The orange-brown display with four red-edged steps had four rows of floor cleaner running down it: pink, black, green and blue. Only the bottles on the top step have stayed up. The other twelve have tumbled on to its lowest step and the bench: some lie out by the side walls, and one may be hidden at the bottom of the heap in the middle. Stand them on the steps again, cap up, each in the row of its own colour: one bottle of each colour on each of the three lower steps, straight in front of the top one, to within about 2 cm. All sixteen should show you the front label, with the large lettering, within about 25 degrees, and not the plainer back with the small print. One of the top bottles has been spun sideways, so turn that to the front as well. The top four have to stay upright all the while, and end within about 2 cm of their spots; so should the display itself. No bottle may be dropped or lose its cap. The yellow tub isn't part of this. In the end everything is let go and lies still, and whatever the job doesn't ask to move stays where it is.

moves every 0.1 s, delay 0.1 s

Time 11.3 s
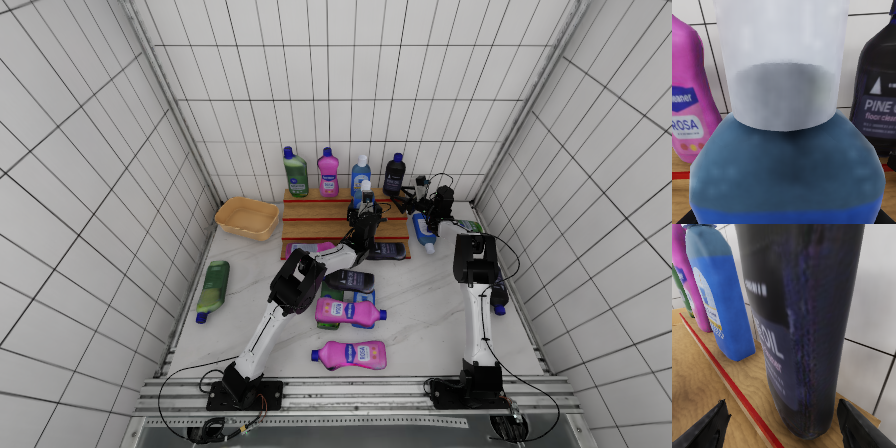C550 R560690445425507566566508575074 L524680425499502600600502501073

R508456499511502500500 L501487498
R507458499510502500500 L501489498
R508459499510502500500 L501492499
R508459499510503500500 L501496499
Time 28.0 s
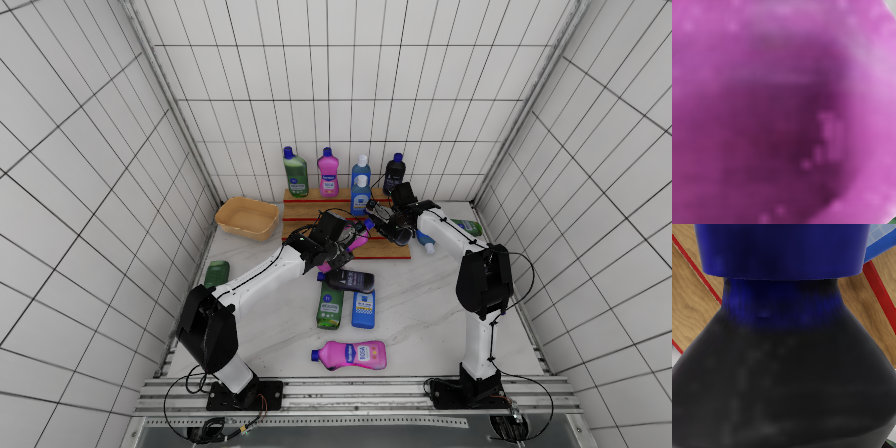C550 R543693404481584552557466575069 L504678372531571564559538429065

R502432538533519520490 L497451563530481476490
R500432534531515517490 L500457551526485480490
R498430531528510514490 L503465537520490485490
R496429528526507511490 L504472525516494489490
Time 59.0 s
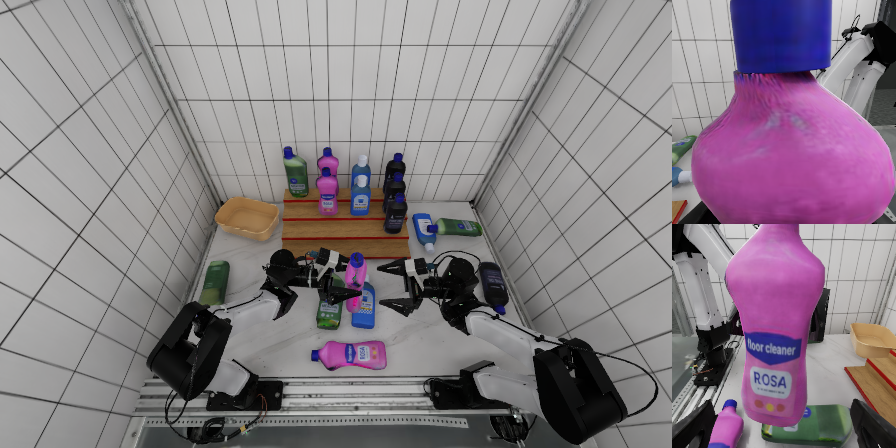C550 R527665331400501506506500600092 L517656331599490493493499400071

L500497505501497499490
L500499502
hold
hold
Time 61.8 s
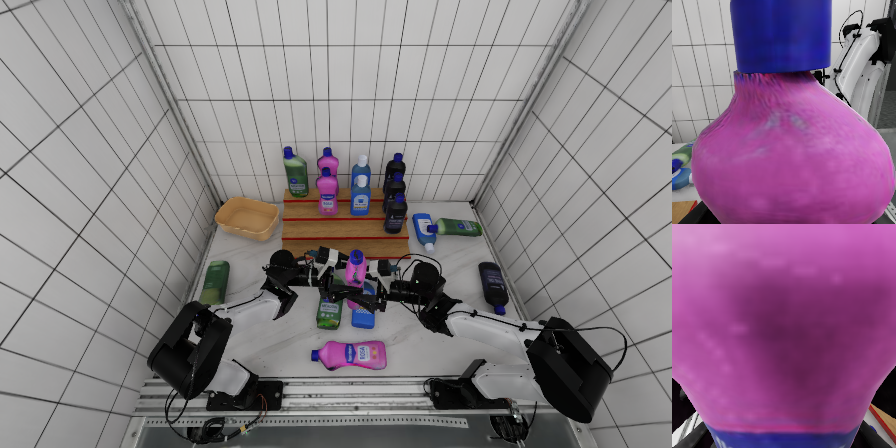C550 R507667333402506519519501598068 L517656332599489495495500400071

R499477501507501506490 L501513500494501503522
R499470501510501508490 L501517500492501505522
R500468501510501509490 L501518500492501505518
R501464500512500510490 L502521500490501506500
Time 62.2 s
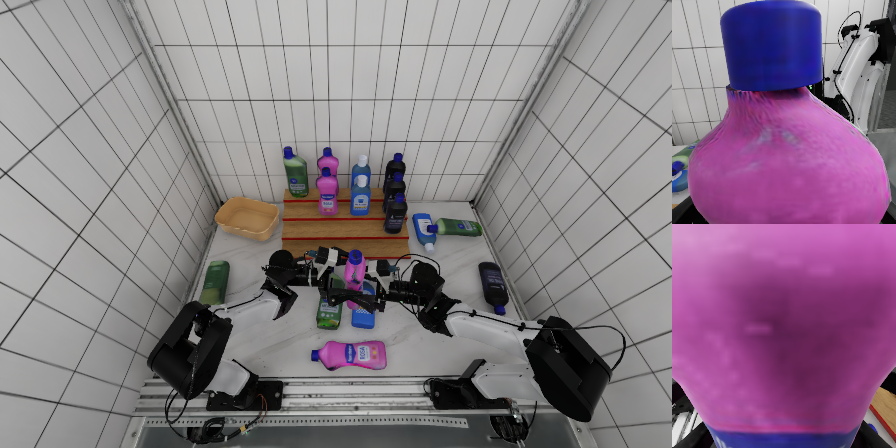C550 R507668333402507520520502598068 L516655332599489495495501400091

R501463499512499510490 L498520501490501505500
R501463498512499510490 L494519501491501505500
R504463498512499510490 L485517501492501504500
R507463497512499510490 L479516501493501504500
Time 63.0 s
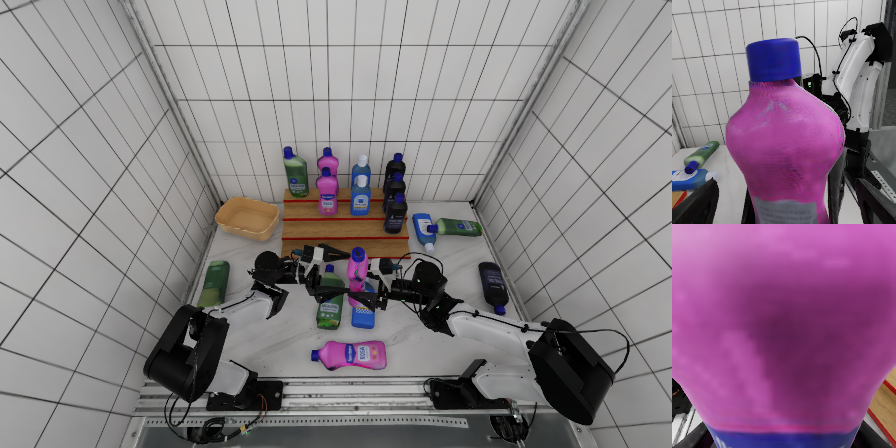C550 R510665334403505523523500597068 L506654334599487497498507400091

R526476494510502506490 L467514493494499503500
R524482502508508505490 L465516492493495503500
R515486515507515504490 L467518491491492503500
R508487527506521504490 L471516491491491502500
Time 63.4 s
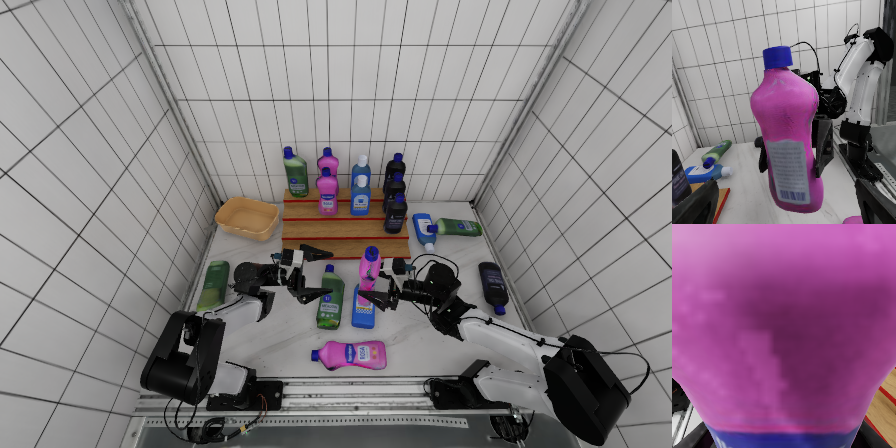C550 R516665335404505528528500596068 L495653332599485503505513401091

R502486537506525503490 L478516494489492502500
R497487542506526503490 L482518497487493502500
R494482545507525504490 L485520499486494502500
R492473548509525505490 L487522501484494502500
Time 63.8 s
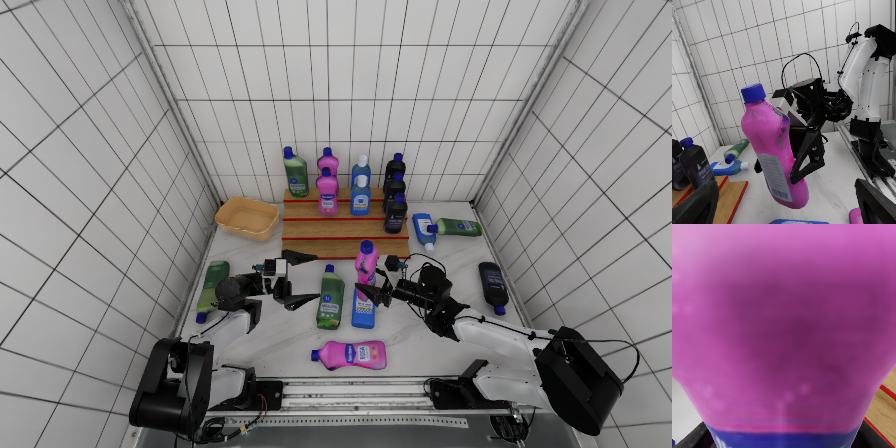C550 R515674345414515549550503587068 L488650329598484511514519403091

R490465548511525507490 L487523501483494501500
R488460547512524508490 L487523502483494501500
R487460546513523510490 L487524502483493501500
R488459547513523511490 L488523502483493501500
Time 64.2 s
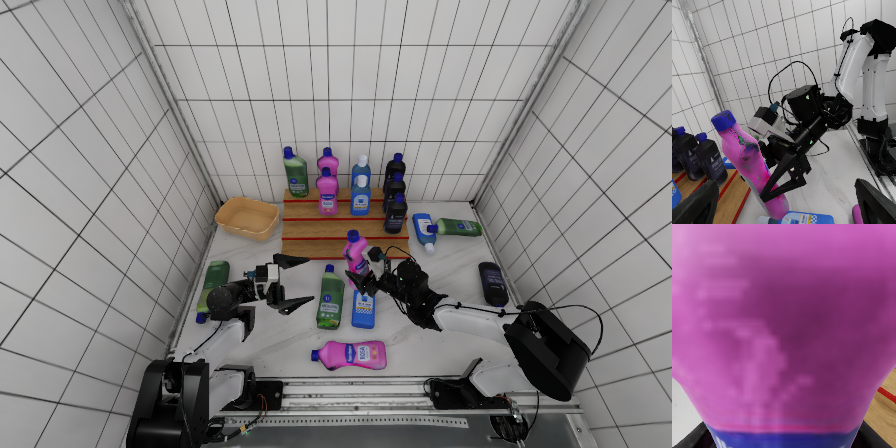C550 R510680358429522566568499573068 L484651328597484518521519404091

R488457547514524512490 L492523503483496500500
R487454546515524513490 L495524507483498500500
R487450546516524514490 L497526510482499500500
R487450546516524515490 L498524508483499500500
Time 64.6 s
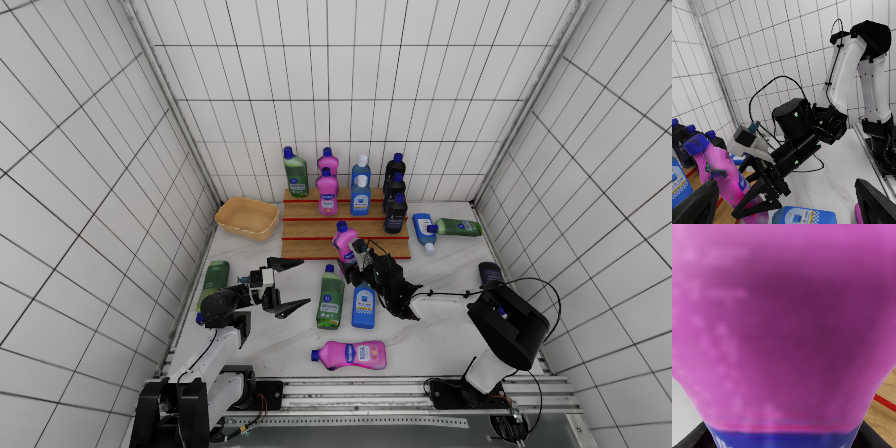C550 R506684369443525578580494560068 L482650327596484521524520405091

R488452546516525515490 L498523507483499500500
R488455545516525515490 L498522506484500500500
R489457543516525515490 L499519506486500500500
R490460541516525515490 L499513505489500500500
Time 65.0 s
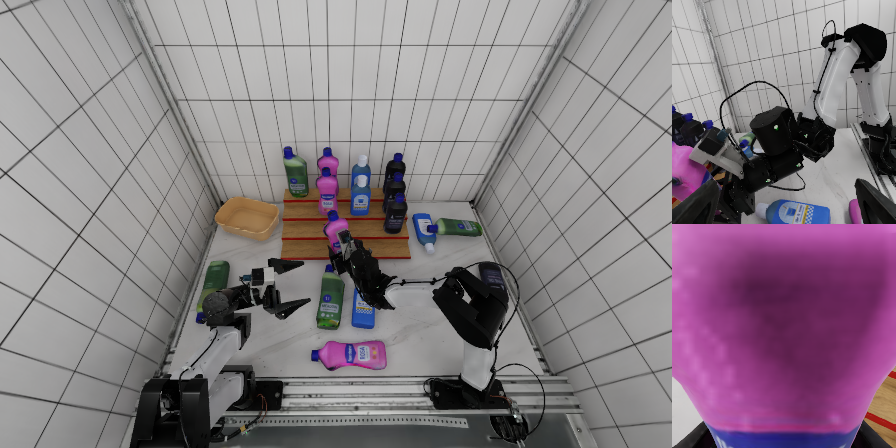C550 R499687384465521591592489538068 L482654328596486523525512404091

R493459537516523515490 L500508503493500500500
R495459533515521515490 L500505501496500500500
R500456521514515515490
R501455517513512515490
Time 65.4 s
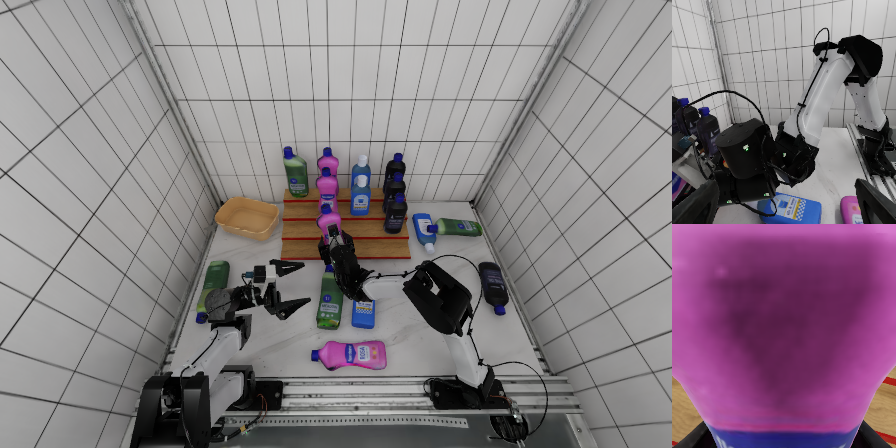C550 R495690394482516597597488520068 L482657329596488524525504403091

R500456514513511514490
R497457516513510514490
R496461515512509513490
R499462510511506512490
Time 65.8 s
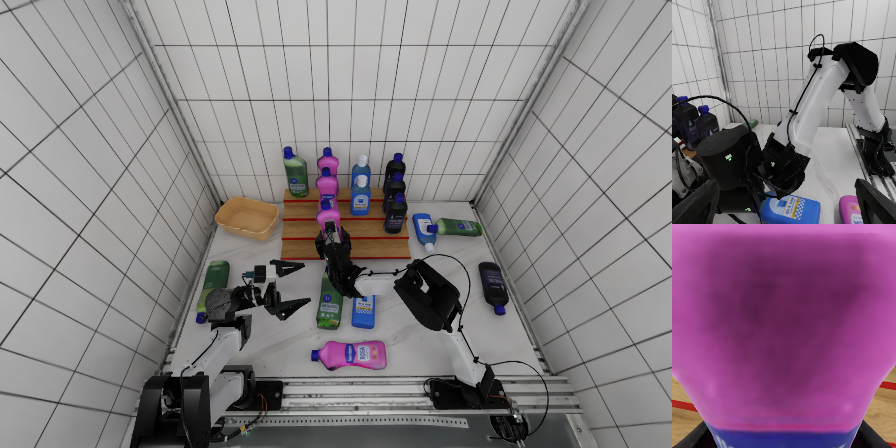C550 R494689398491512599599489511068 L482657329596488524525504403091

R499462509511506512490
R499462509511505512490
R497461510511505512490
R497463509511505512490
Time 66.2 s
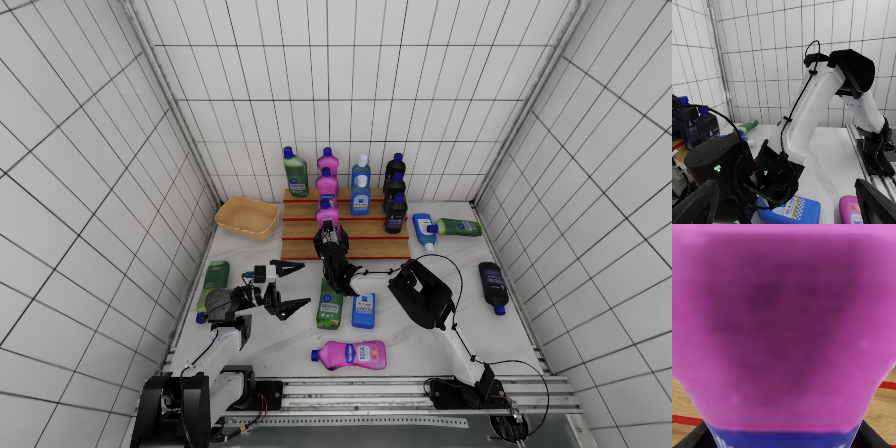C550 R493690400495511599599489506068 L482657329596488524525504403091

R497463509511505512490
R497463509511505511490
R499463507510504511490
R500462504510503511490
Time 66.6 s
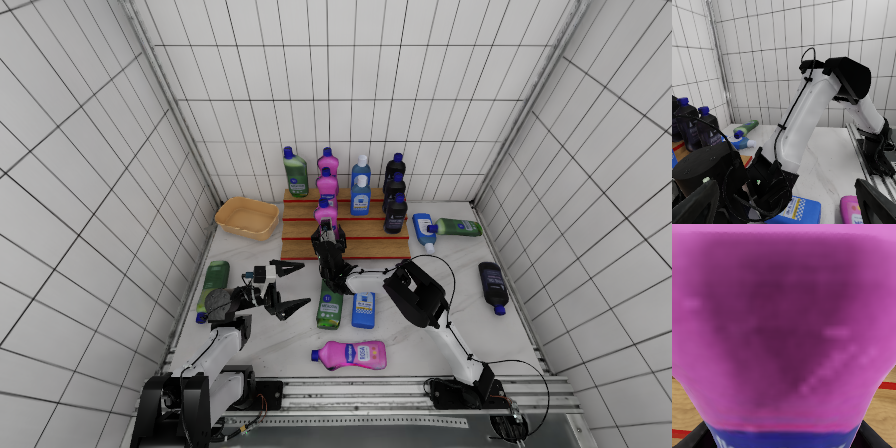C550 R492691402499509600599490502068 L482656329596488524525505403091

R501461503510502510490
R500460502510501511490
R499460502510501511490
R499460502510500511490
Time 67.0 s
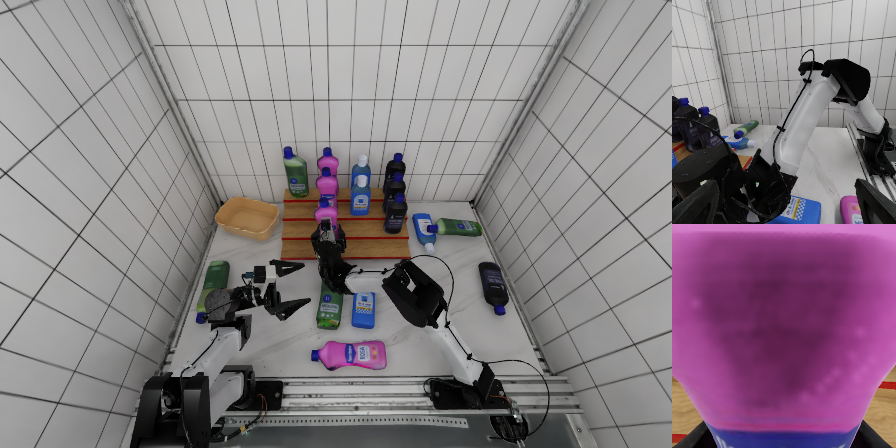C550 R493691402500509600600490501068 L482656329596488524525505403091

R499463502509500510490
R500469501507500508490
R501476501505500506490
R501481500504500505490
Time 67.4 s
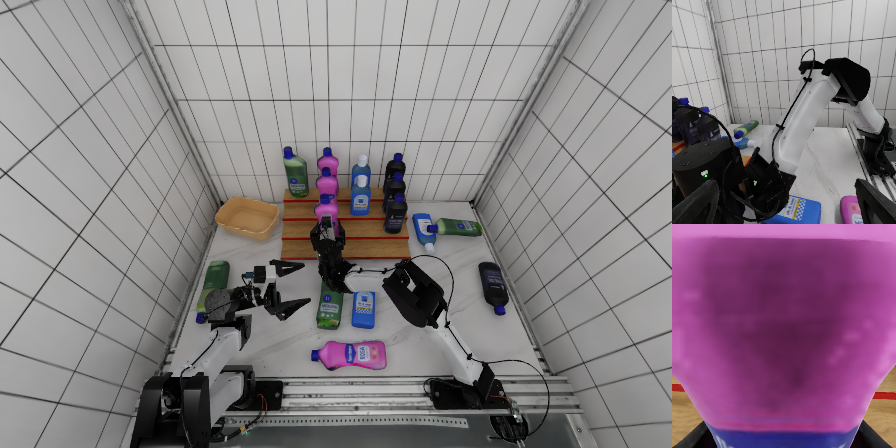C550 R492685403500503600600496500068 L482656329596488524525505403091

R501485500503500503490
R501488500
R501490500
R501491500
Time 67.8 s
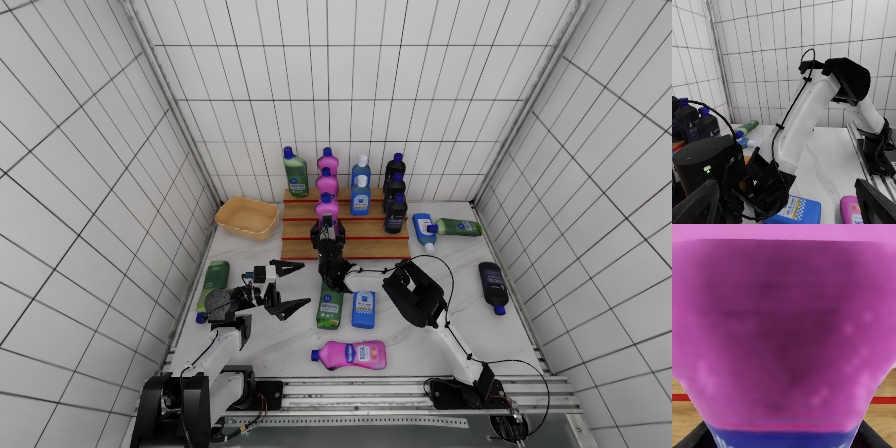C550 R492684403501501600600498499068 L482656329596488524525505403091

R501492500
R501494500
R500497500
hold
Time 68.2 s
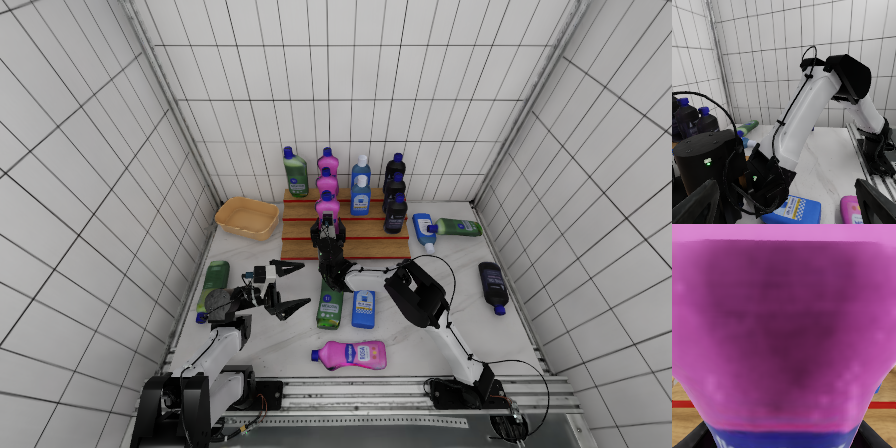C550 R492681403501500600600499499068 L482656329596488524525505403091

R500504500
R500504500
R499504503
R499504506
R499504512499499499490
R499506518498498499490
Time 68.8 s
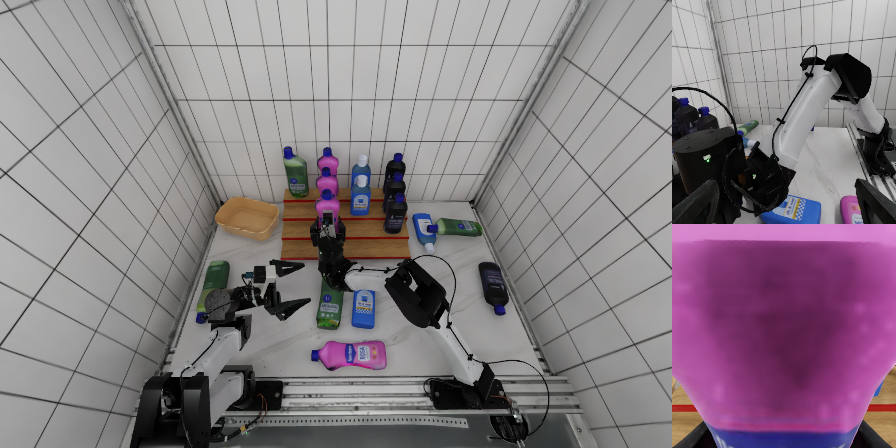C550 R492678403501498600600501499068 L482656329596488524525505403091

R500512524497498498490
R500520529496497497490
R498532532495497496490
R495546532493496495490
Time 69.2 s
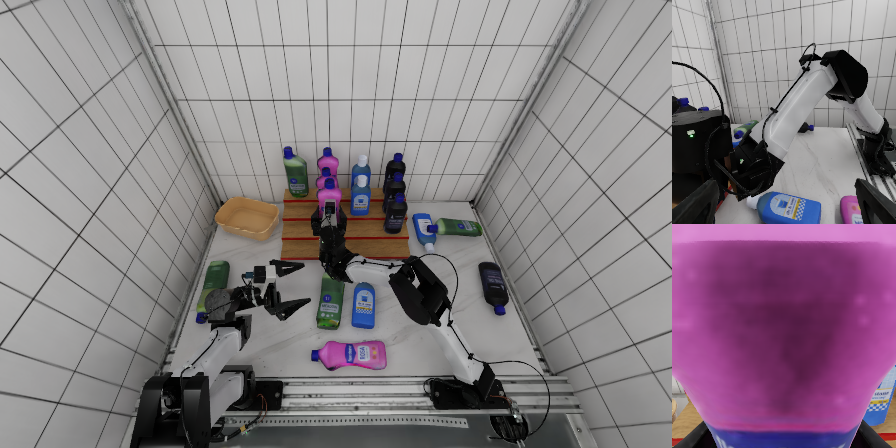C550 R494670411501494600600506499068 L482656329596488524525505403091

R492564529492495493490
R491575526490494492490
R491568517491495493490
R492564513492496494490
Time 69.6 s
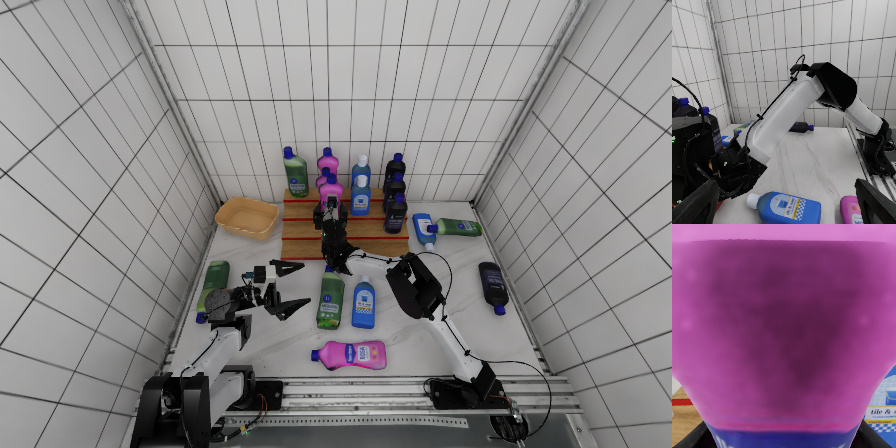C550 R494677418499496600600504501068 L482656329596488524525505403091

R493558510494497496490
R494551508496497498490
R496549506496498498490
R499550504495498497490
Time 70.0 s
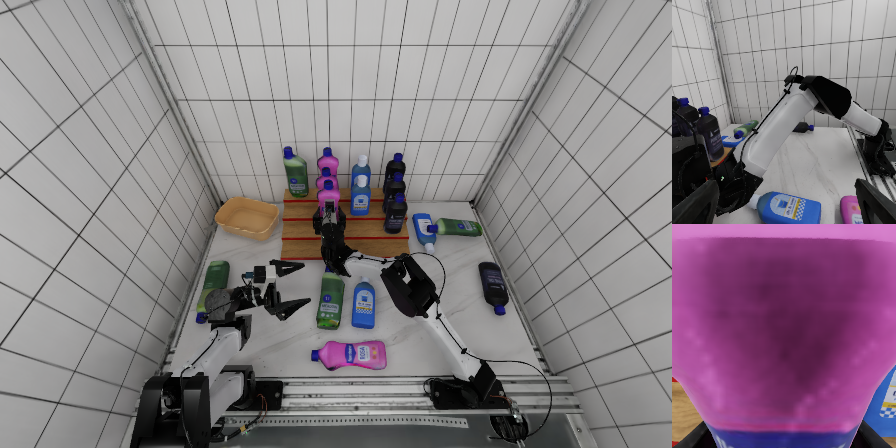C550 R492687420497500600600500503068 L482656329596488524525505403091

R500550503494499496490
R501552502493499495490
R502557502492499493490
R503559501491499493525
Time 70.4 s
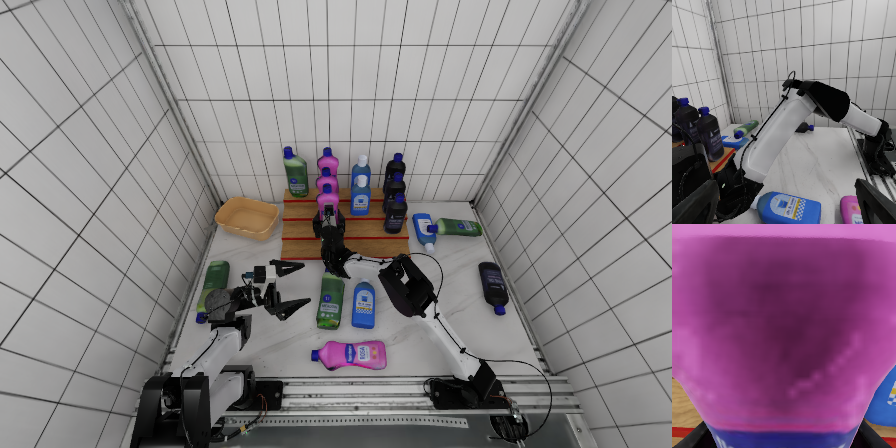C550 R492690420496502600600499504068 L482656329596488524525505403091

R503561501490500492525
R504561500490500492518
R504571499487500489500
R505577499485500487500
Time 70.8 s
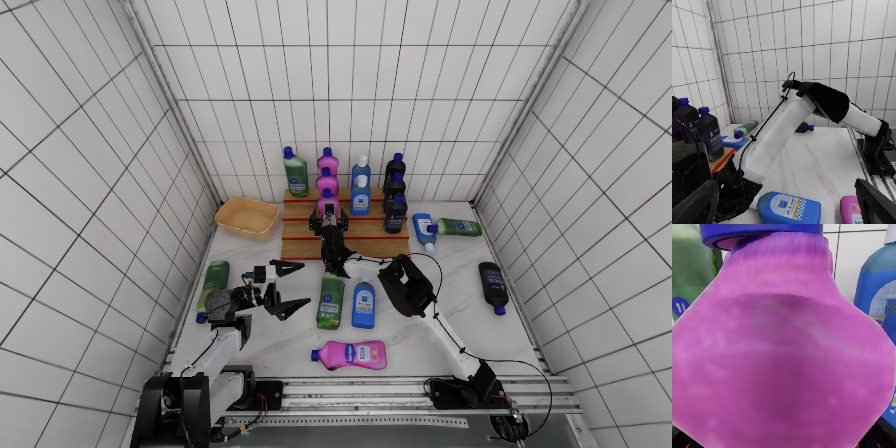C550 R492687420496498600600503504092 L482656329596488524525505403091

R505579499484500486500
R505579499484500486500
R505579499484500486500
R505579499484500486500
R505579499484500486500
R505578499485500486500
R504573498486500487500
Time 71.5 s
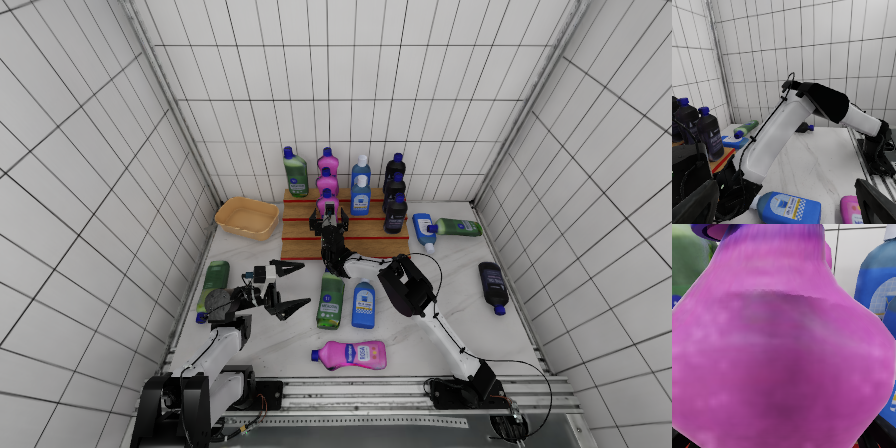C550 R492690420496499600600502504092 L482656329596488524525505403091

R503555494489499489500
R501527490493499494500
R499494484500499499500
R498474479504500503500
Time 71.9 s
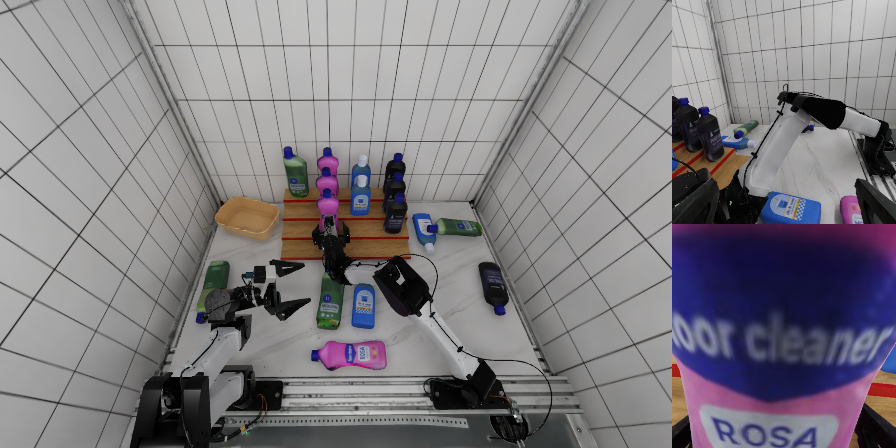C550 R494709418495512599600493506092 L482656329596488524525505403091

R499460472506501505500
R498449468508502506500
R496439467510502509500
R496431468512502511500
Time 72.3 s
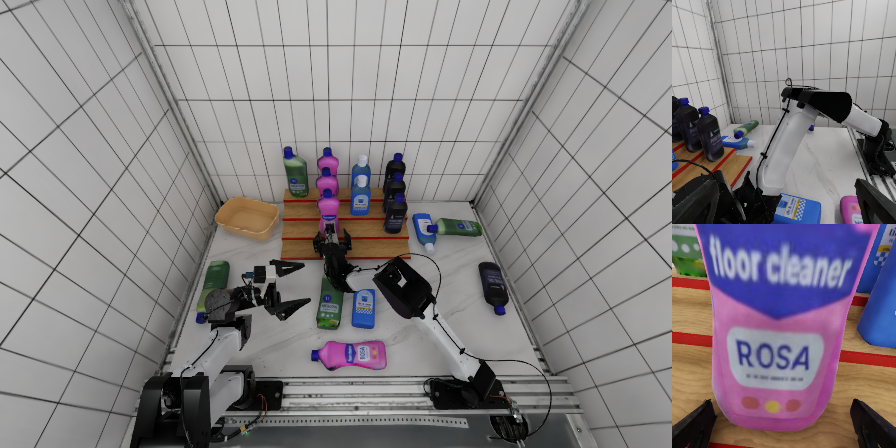C550 R494708410494513599599492507092 L482656329596488524525505403091

R505432470510504514500 L504503503497499500500
R515437472507506515500 L507507506494498500500
R528445479502508517500 L513515512488494500500
R536452484499510518500 L517521518482492501500
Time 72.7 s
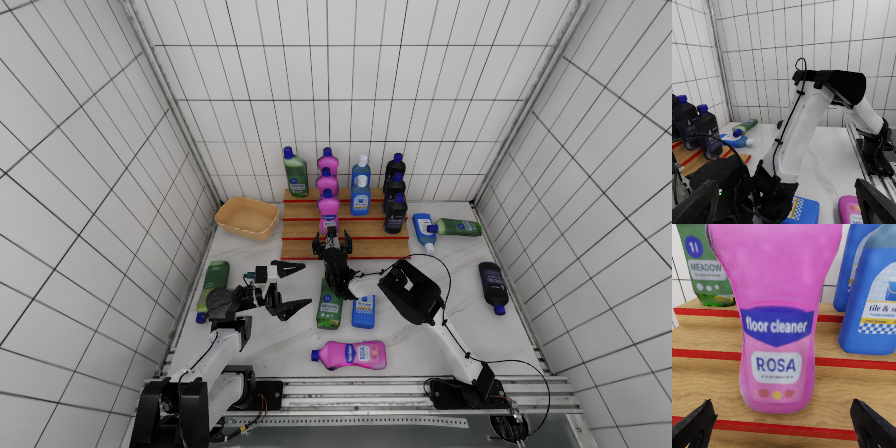C550 R496698401495508600600498505092 L483657329596489524525503403091

R542460489496511518500 L519527523478489504500
R544470492494511517500 L518530526476486507500
R549479495492512515500 L518528527477485510500
R551484496492513514500 L517527526477485512500
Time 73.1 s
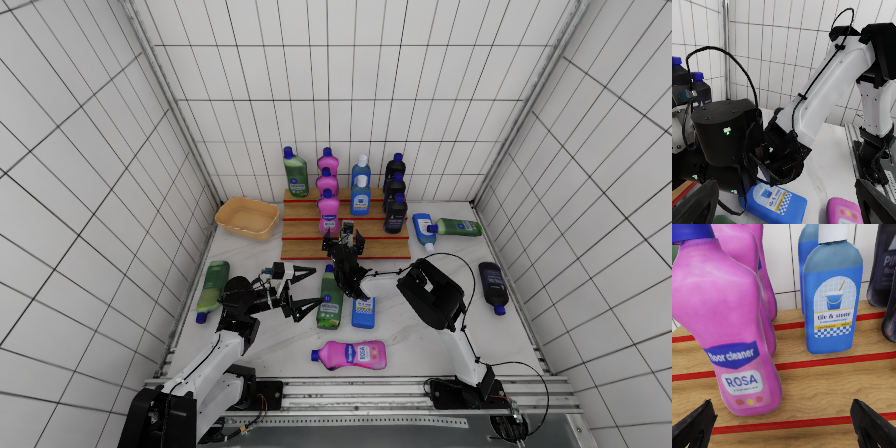C550 R509690397503514599599516495092 L491667333595500533532481407091

R550486495492512514500 L516527524478486514500
R548486494492512514500 L515528522478486515500
R548486494492512514500 L515528520479487516500
R547486495492511514500 L514527518480487517500
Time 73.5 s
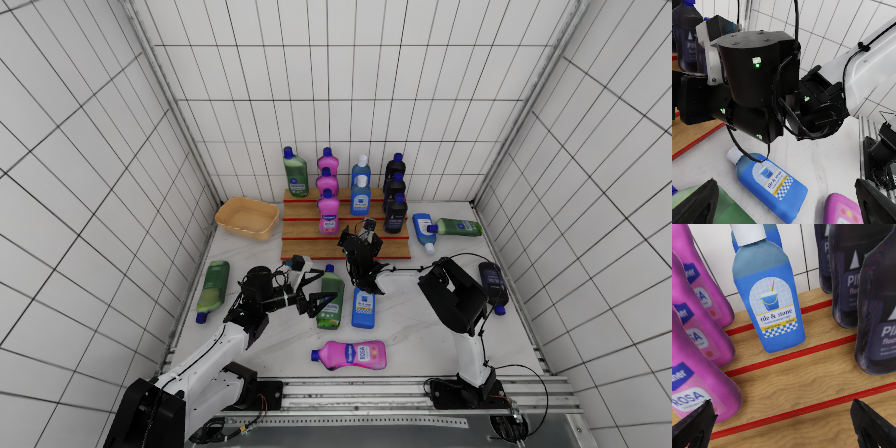C550 R524689397513524596594526481092 L497675337589522540545466417091

R547488495492510514500 L513524517481487517500
R546490495491510514500 L513523515481488518500
R545492495491510514500 L513521514481488518500
R544493495491509514500 L513521513481488518500
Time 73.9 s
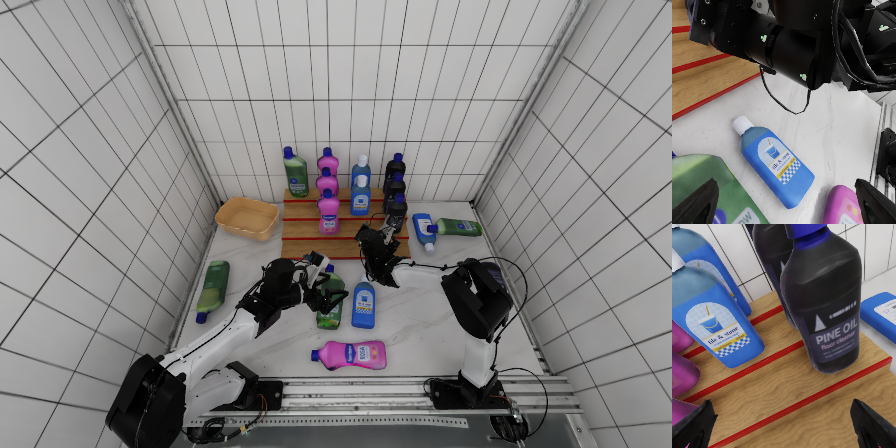C550 R539688397520535592587537467092 L503684340579546540559461429091

R544494494490509514500 L513520511482488518500
R543495495490509515500 L513521510482487518500
R542495495489510515500 L513520509482487518500
R541494496489510515500 L513520509482487518500
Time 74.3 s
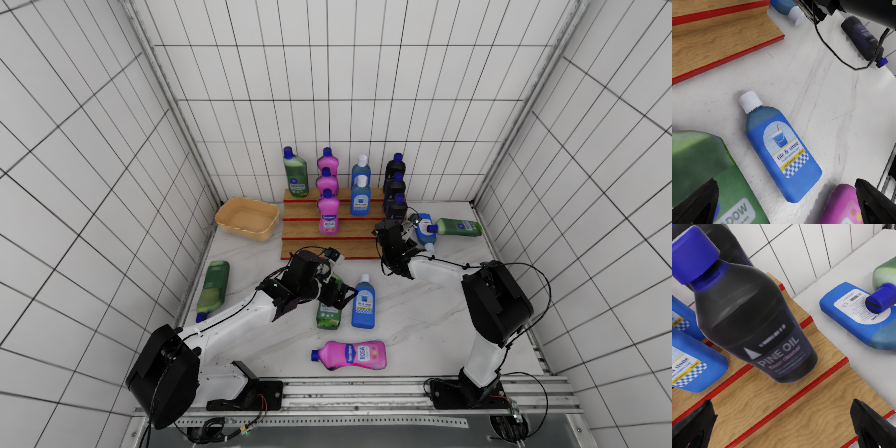C550 R555690397525547584576544453092 L508691342565567536572462442091

R540493499489510515500 L513521508482486518500
R539489501490511515500 L513522506482486518500
R539490503491511514500 L513523504482486518500
R537491503490510514500 L512523503482486518500
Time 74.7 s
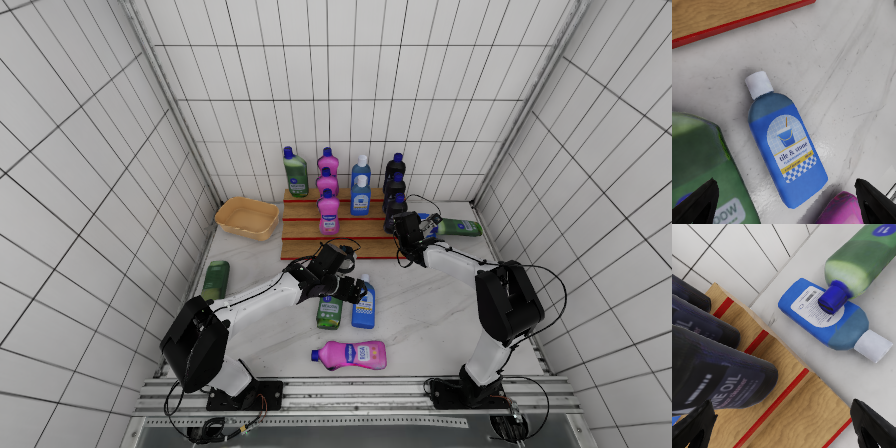C550 R569692398528561574562548438092 L514697344547583529584468456091

R536495505489510513500 L512523502483486518500
R535500507488510512500 L511523500483486518500
R534507509487509511500 L508520499486487516500
R534514508486509510500 L505517498488488514500
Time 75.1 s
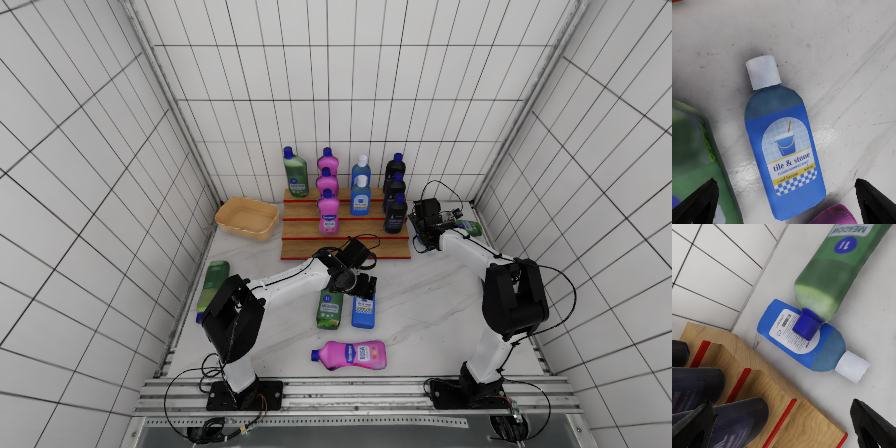C550 R583691403528570565546550427092 L519704345530593519593477470091

R533515509486508510500 L502515497489490513500
R532512510488508511500 L503513498490491512500
R531510511489508512500 L504514498491492511500
R531510511489508512500 L504514497491492511500
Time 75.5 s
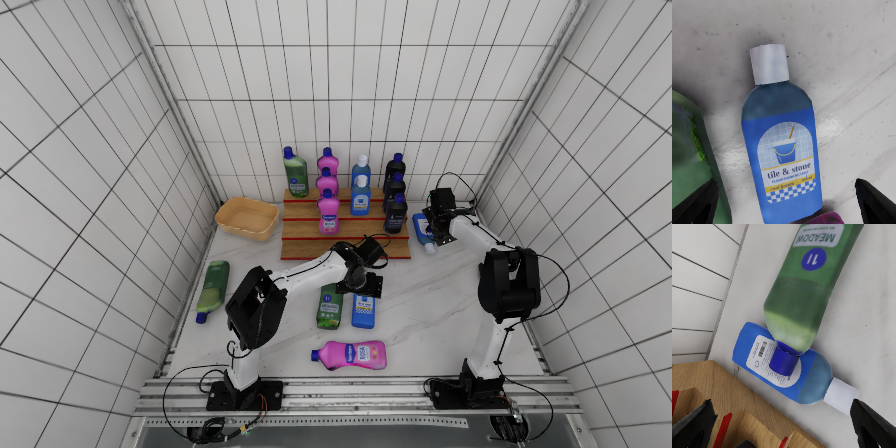C550 R596696408526580554532546417092 L521708345519597513597484480091

R531510511490508513500 L504513496492493510500
R530511511490508513500 L504512496492493510500
R527511508491507513500 L501509496494495508500
R523509506492506511500 L499507496496497506500
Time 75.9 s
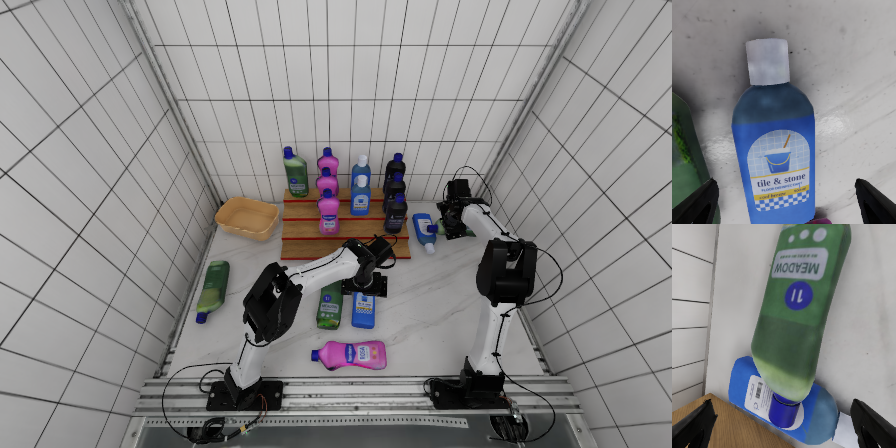C550 R608700415520587546516543411092 L524710345512599508598490486091

R512505499494504508500 L496505496497498504500
R507503498495503506500 L498504498498498503500
R506501499495502506500 L499504499499499503500
R508500503496502505500 L499504499499499503500
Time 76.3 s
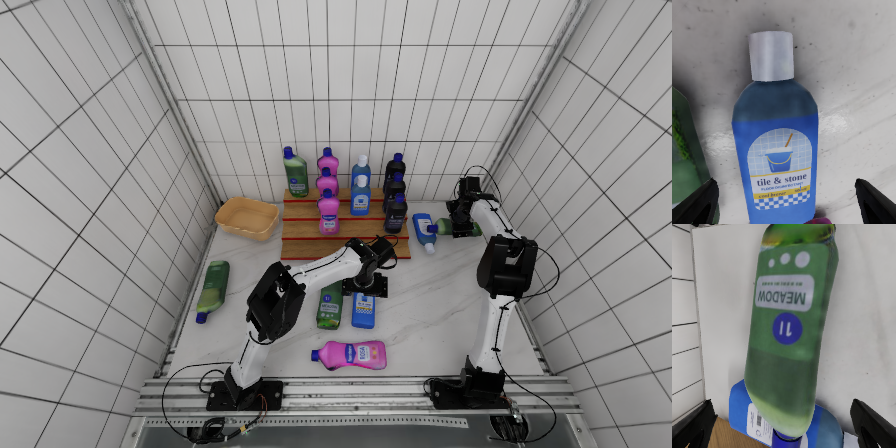C550 R613703416515590541508541409092 L523711345510599506599491487091

R510502502496502505500 L500503499
R508502497496502503500 L500503499
R506501497496502502500
R504499498497501502500
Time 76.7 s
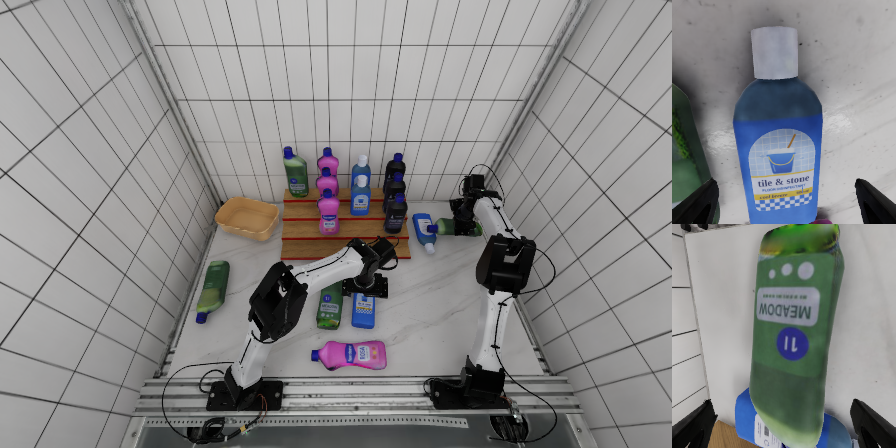C550 R617704417512591539503539408092 L523712344507600505599493488091

R505498501498501502500
R506500500497501502500
R508500499497502502500
R507501498497502502500
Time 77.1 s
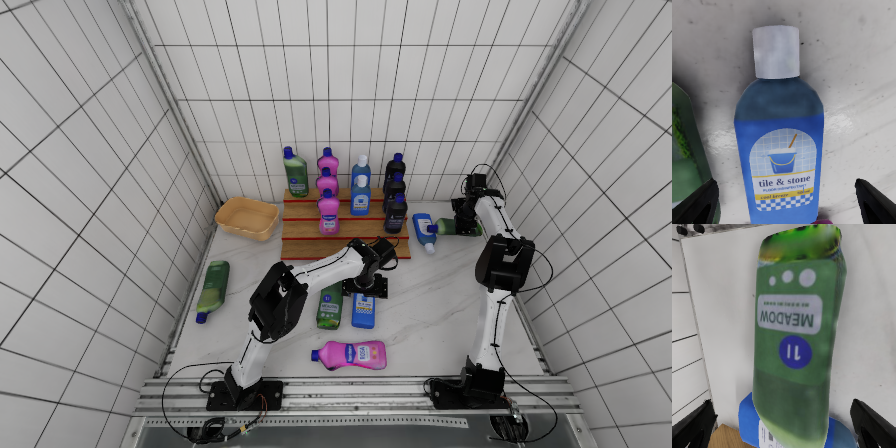C550 R618705419511591539500539408092 L523712344507600506599494488091

R503500496497501501500
R501498496
R499497497
R499496497
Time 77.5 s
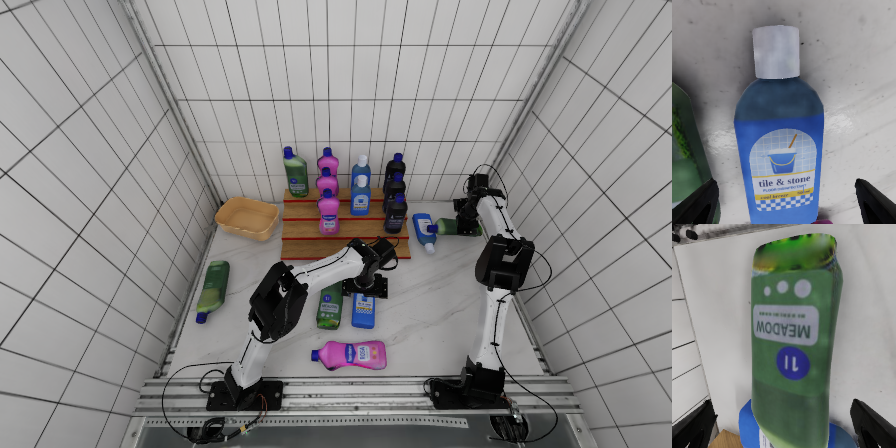C550 R620706419510592538498538408092 L523712344507600506599494488091

R499496497
R499497497
R499497498
R499498498
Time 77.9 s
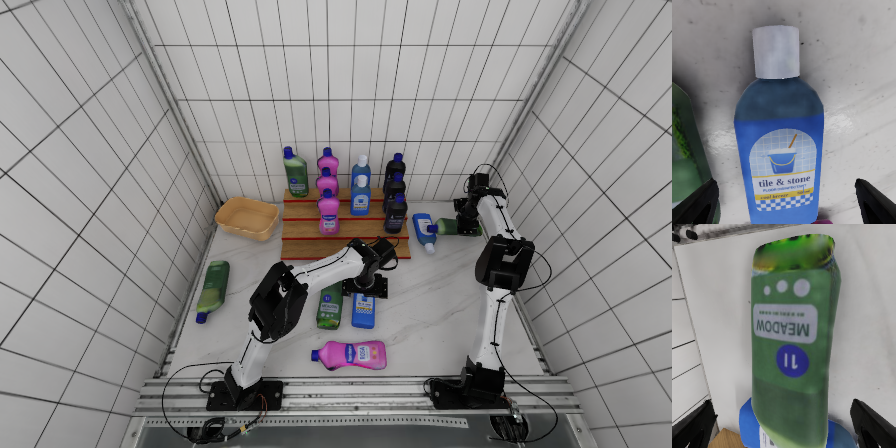C550 R619705419510592537498538407092 L523712344507600506599494488091

R500500499
hold
hold
hold
